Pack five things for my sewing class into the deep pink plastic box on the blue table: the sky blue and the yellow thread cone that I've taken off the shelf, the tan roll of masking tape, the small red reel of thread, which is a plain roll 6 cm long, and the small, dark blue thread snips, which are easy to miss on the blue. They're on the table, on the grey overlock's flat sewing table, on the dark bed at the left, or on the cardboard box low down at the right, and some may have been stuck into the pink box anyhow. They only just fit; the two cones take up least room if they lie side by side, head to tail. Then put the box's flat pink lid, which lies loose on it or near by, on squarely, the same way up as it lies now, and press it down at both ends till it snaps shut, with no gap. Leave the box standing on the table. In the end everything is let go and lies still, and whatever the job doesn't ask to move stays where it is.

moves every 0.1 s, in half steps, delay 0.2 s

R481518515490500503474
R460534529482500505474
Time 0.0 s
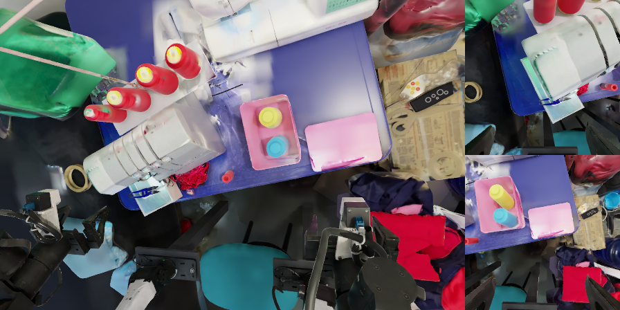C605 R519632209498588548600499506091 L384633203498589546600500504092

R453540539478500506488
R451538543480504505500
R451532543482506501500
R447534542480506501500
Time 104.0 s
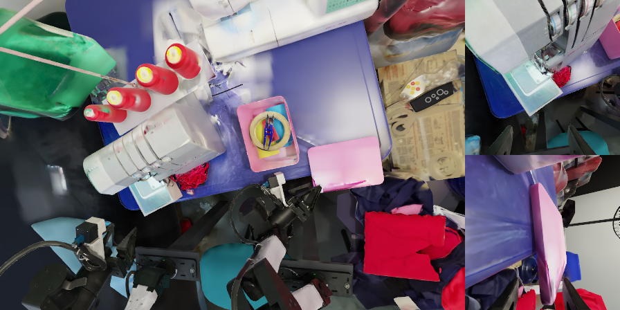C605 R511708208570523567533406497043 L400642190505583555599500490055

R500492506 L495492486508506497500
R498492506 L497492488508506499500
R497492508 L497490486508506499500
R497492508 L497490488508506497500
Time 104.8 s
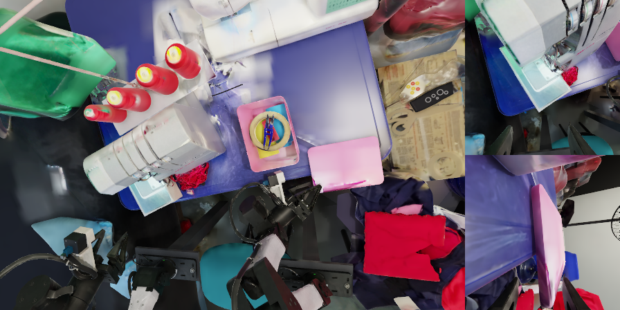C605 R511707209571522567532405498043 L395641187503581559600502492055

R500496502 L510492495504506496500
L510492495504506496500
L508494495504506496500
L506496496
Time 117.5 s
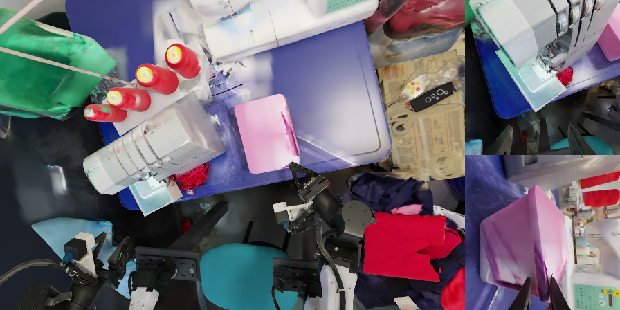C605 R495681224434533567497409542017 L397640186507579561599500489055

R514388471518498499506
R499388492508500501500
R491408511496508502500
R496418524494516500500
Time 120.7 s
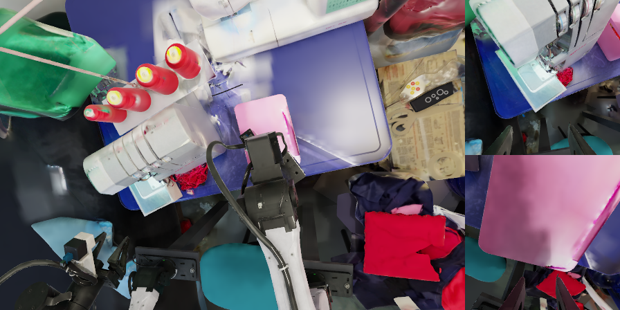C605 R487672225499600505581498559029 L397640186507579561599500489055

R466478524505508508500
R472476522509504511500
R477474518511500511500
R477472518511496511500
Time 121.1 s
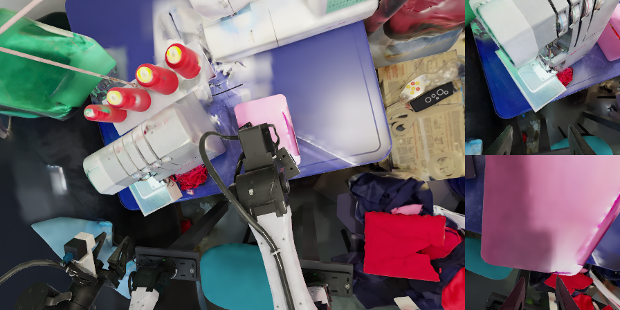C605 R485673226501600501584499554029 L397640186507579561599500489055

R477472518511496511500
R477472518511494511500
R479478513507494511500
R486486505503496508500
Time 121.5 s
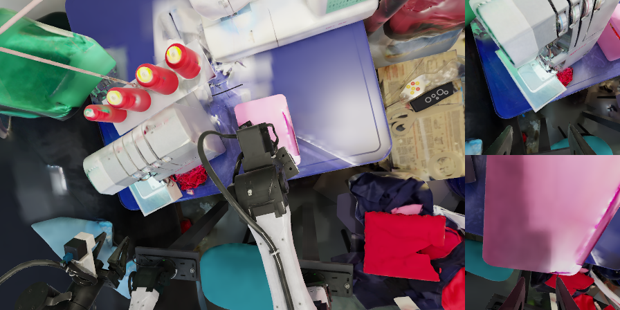C605 R484672227500600503585498553029 L397640186507579561599500489055

R488492501502496506500
R492496499
R494496500
R498496500
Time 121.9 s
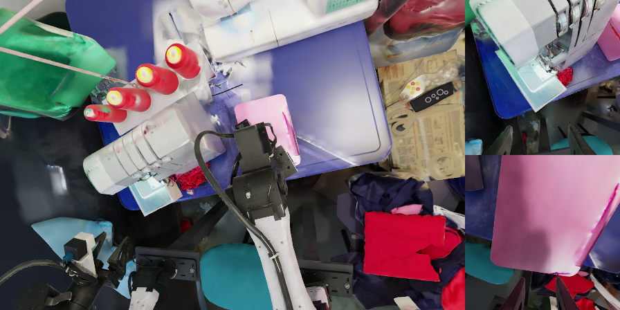C605 R483670228498600504584500554029 L397640186507579561599500489055

hold
hold
hold
R500520500
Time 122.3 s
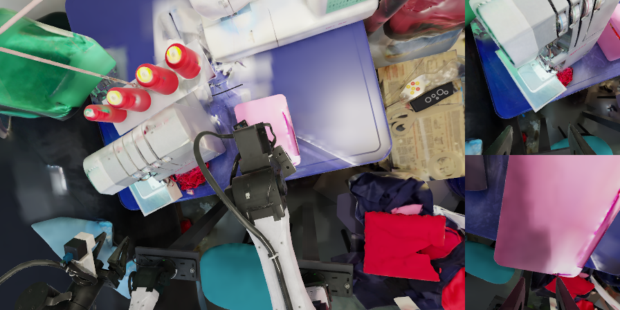C605 R482670228497600504584500555029 L397640186507579561599500489055

R498542500
R500564494
R501570486
R503548486
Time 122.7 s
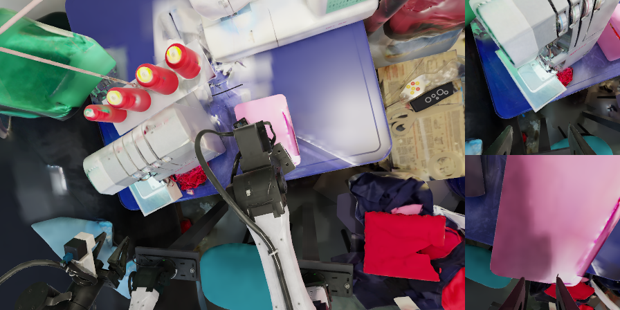C605 R482674229496600506584500555029 L397640186507579561599500489055

R503544484
R503546486
R503554484
R503552484492502497500
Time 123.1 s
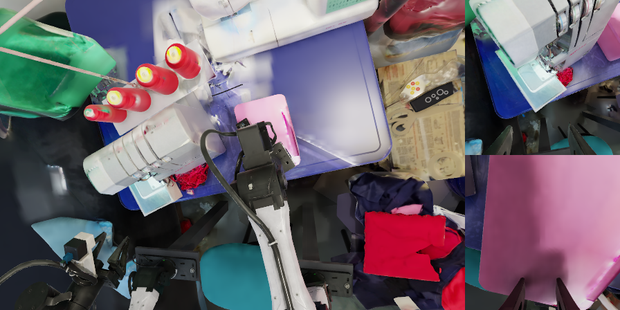C605 R481681230496600508584499555029 L397640186507579561599500489055

R503560482490502497500
R503566482488502495500
R501572482486502495500
R501578482484502495500
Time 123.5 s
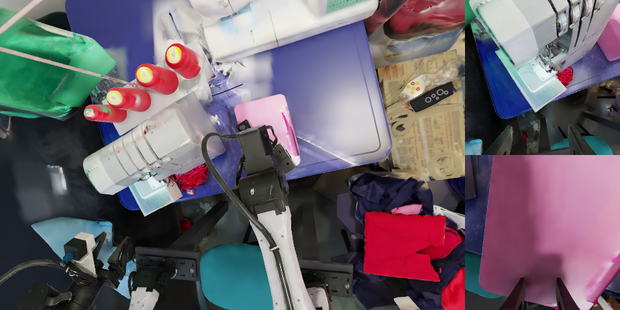C605 R481681230494599512584498555029 L397640186507579561599500489055

R501584480482502495500
R501590480482502495500
R501592480480502495500
R501592480478502493500
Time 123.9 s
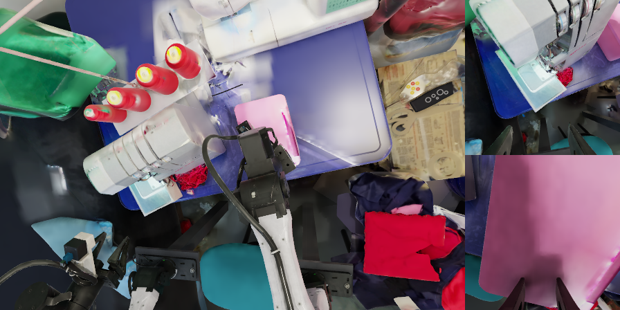C605 R481681230494599514584498555029 L397640186507579561599500489055

R501592480478502493500
R503592480478502493500
R503592480478502493500
R501592480478502493500
R501592480478502493500
R503592480478502493500
R503592480478502493500
R503558480478502493500
R501522480478502493500
R499480490480502495500
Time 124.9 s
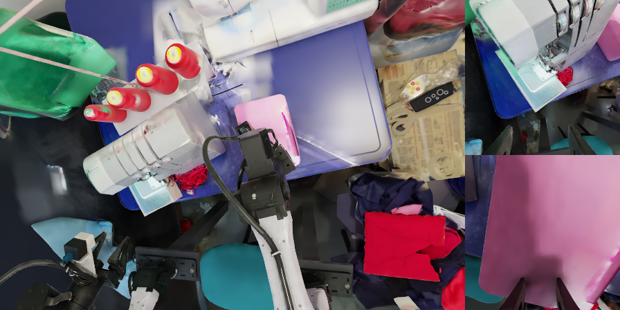C605 R481681230493599514584498555029 L397640186507579561599500489055

R496436504488502497500
R487438547508502503500
R479466577518502507500
R478504581512502505500
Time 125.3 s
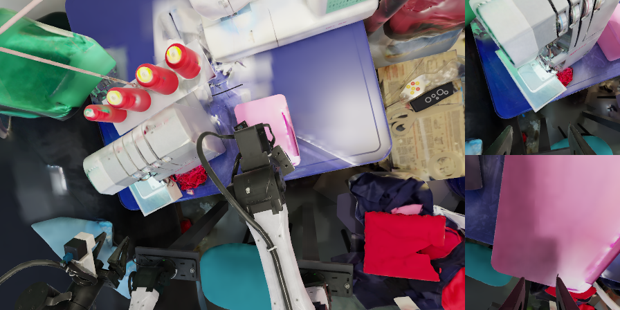C605 R481674229496600507583500556029 L397640186507579561599500489055

R486522557
R488518561508502503500
R487512571512502505500
R482510587516502507500
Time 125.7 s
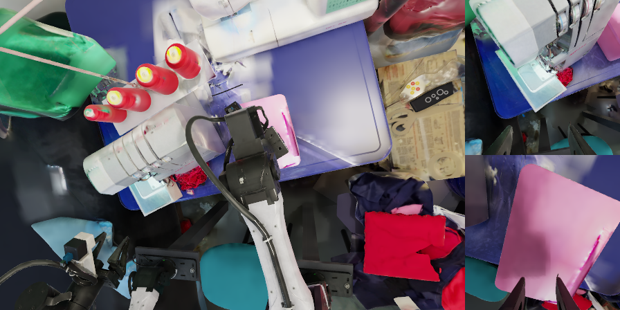C605 R477671241492598515583498555029 L397640186507579561599500489055

R490518563508502505500
R490538555508502505500
R490554559508502505500
R497554546504502502500
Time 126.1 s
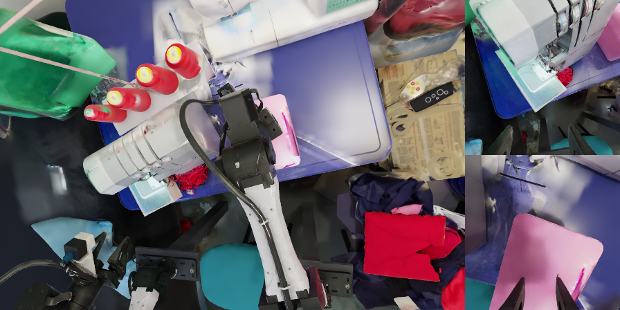C605 R473670252489596524583496556029 L397640186507579561599500489055

R504574522
R509574511
R514578497492502497500
R517568491492502497500
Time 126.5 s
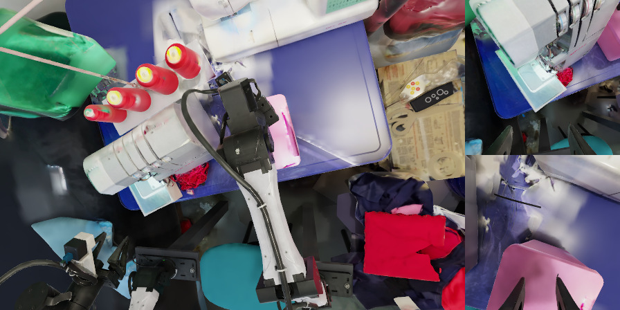C605 R470678260486594530583494556029 L397640186507579561599500489055

R517562489492504497500
R519564487490504495500
R519572485486504493500
R519576483484504493500
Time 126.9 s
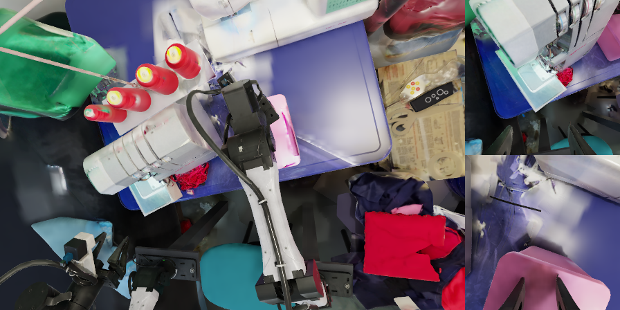C605 R469680261484593533583494556029 L397640186507579561599500489055

R521582483484504493500
R521588481482504493500
R523594480481504491500
R523598480479504491500
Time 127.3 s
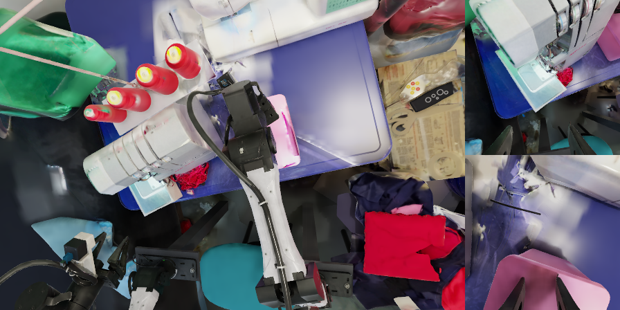C605 R469680262483592535583494556029 L397640186507579561599500489055

R524598478479504491500
R524598476479504491500
R524598474477504488500
R524598474477504488500
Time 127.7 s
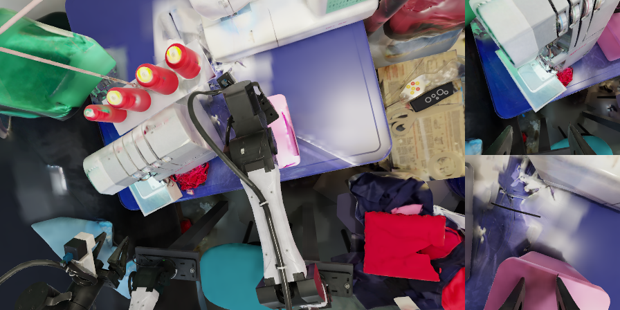C605 R469680262482591537583494556029 L397640186507579561599500489055

R524598474477504488500
R524598474475504488500
R526598474475504488500
R524598476475504488500
R524566474475504488500
R524534474477504488500
R526488476479504489500
R523444488487504491500
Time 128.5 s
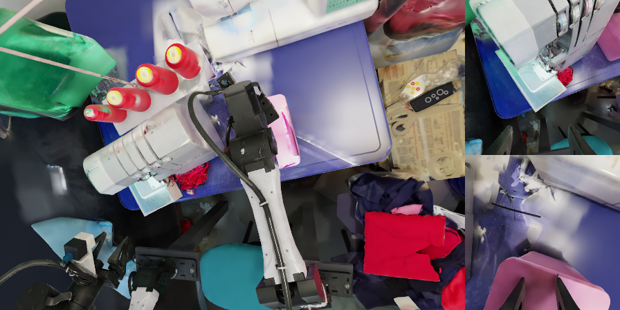C605 R469680260483593533583495556029 L397640186507579561599500489055

R539426481500506498540
R561428462508508501540
R578450437502508500540
R577448435506508502522
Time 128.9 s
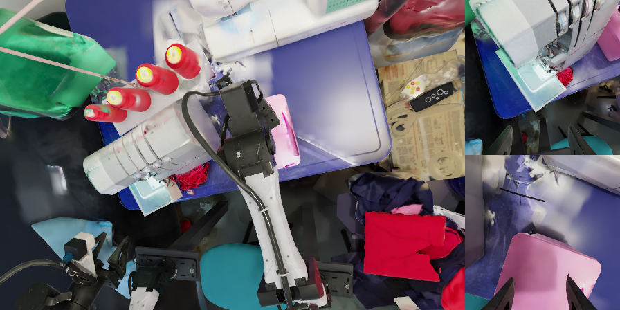C605 R472673255485595526583498556060 L397640186507579561599500489055

R566458436506506504510
R543478455
R543484455
R548486447500502502500
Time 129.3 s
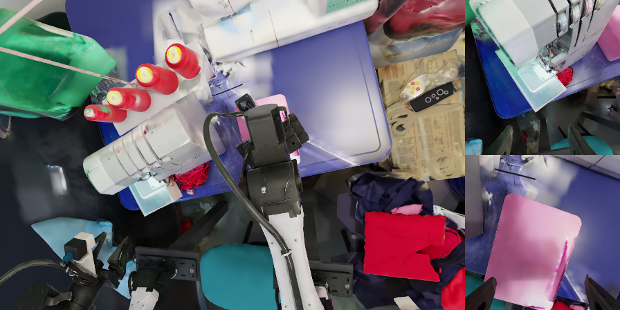C605 R484664245485595529585497553091 L397640186507579561599500489055

R560478436502504504500
R545476455504504504500
R543478455
R542488449500502504500
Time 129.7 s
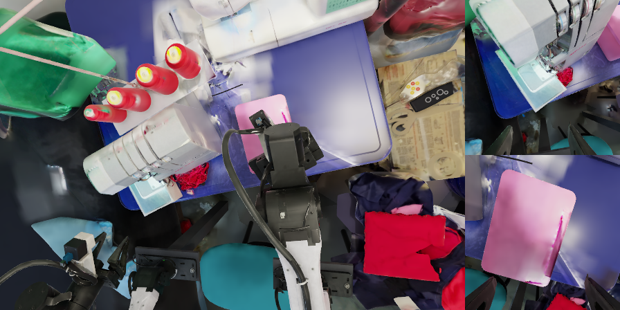C605 R490661238485594529586498552091 L397640186507579561599500489055

R546492445
R541486451
R527492464
R524500468498502502500
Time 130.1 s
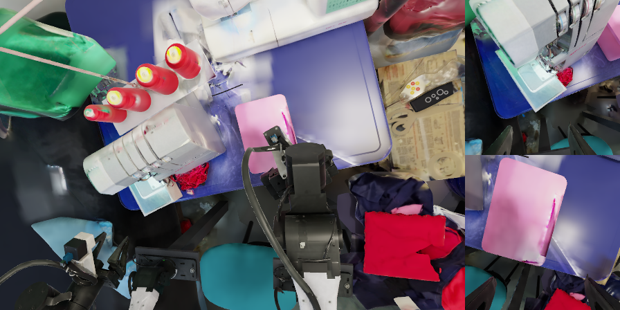C605 R497657230483593532586498550091 L397640186507579561599500489055

R522504469
R524502470
R520500473
R518500473
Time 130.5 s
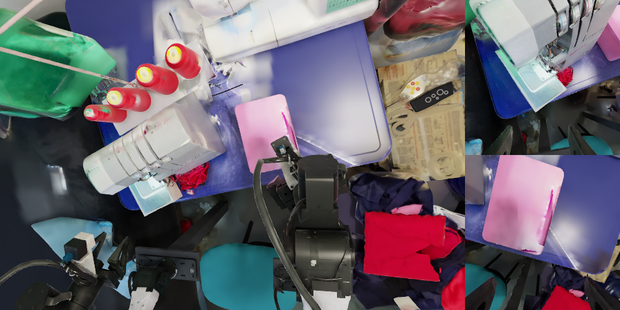C605 R500655227483593532586499550091 L397640186507579561599500489055

R518502473498502502500
R518504475
R518504477
R513506481
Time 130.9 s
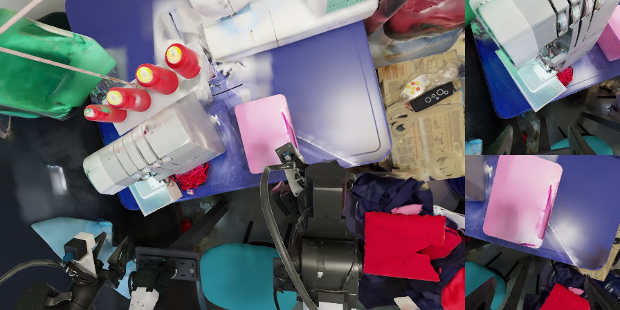C605 R502654225483593533586499550091 L397640186507579561599500489055

R509508483
R507510484
R507508486
R507508486
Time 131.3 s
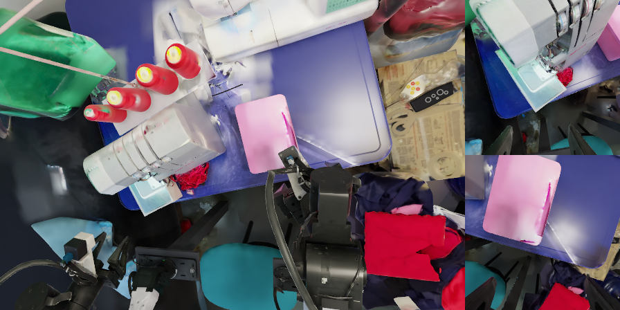C605 R502654224482593533586499551091 L397640186507579561599500489055

R507508488
R507506490
R504504494
R502502496
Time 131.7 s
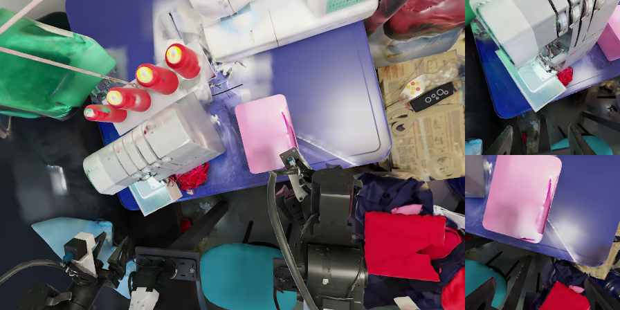C605 R503654223482593532587499550091 L397640186507579561599500489055

hold
hold
hold
hold
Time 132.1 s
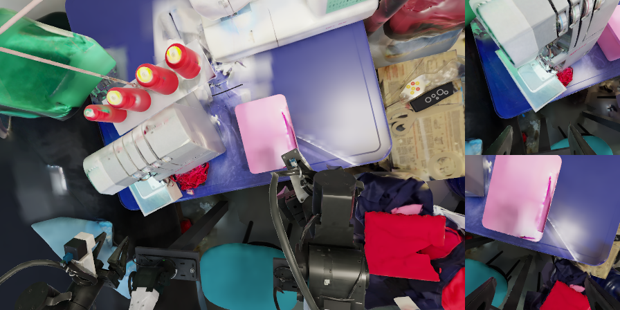C605 R503655222482593532587500550091 L397640186507579561599500489055

hold
hold
hold
hold
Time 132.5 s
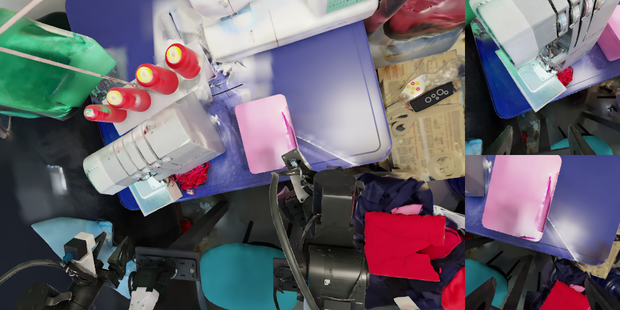C605 R503655222482593531587500550091 L397640186507579561599500489055

hold
hold
hold
hold
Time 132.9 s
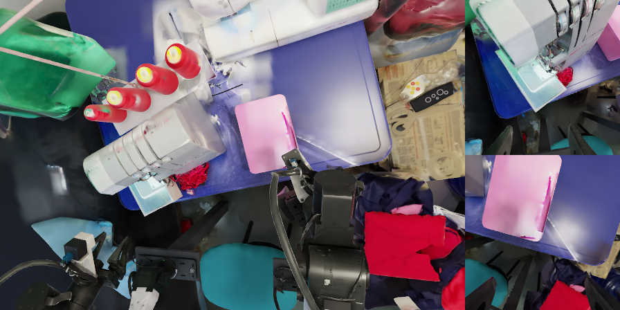C605 R503655222482593531587500550091 L397640186507579561599500489055

hold
hold
hold
hold
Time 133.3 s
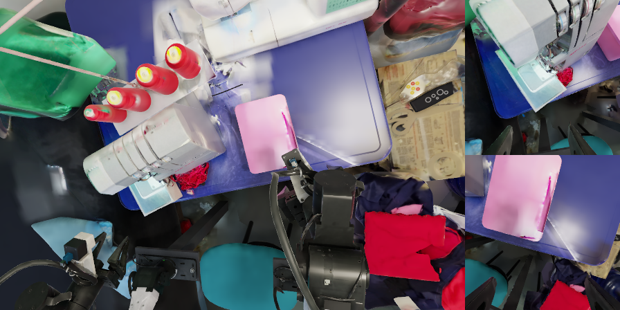C605 R503655222482593531587500550091 L397640186507579561599500489055

done
